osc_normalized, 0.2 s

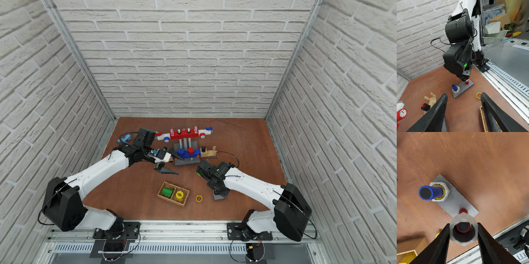R 172 -179 90, 22 -16 -96, -58 -82 0, 43. L 201 15 256, -27 -93 -24, -90 33 -27, 56. Camera -140 -73 889, 64 1 -77, 1 -100 0

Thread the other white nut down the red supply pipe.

[0.011, 0.015, -0.085, 0.008, -0.004, 0.001, 1.00, 0.000, 0.000, 0.000, 0.000, 0.000, 0.000, -0.30]
